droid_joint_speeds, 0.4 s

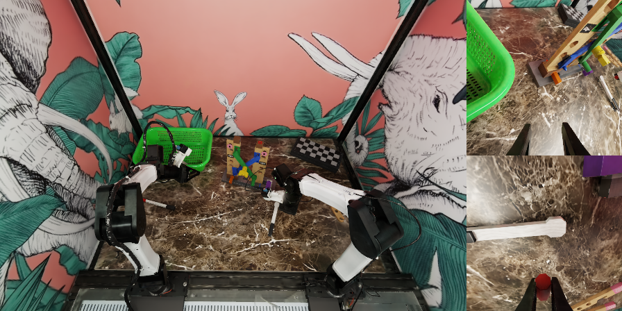R joints 29 97 63 -54 8 -38, 273 -181 67, 10 -10 -99, 91 -39 13, 14. L joints 7 100 64 -25 52 23, 398 216 142, 38 -76 -53, -63 -63 45, 32. Camera -122 54 879, 64 0 -77, 1 -100 1

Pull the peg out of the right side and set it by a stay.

[-0.04, 0.12, -0.08, 0.08, 0.00, -0.09, 1.00, 0.00, 0.00, 0.00, 0.00, 0.00, 0.00, 0.66]
